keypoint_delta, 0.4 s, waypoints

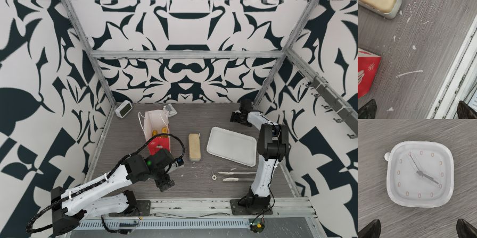R 433 822 652, 20 85 49, 93 -1 -36, 91. L -45 721 243, 37 91 20, 42 4 -91, 91. Camera 882, 1 78 63, 100 -1 0

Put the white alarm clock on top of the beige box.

R504500503497495508505497503 L498502497501498483503507494
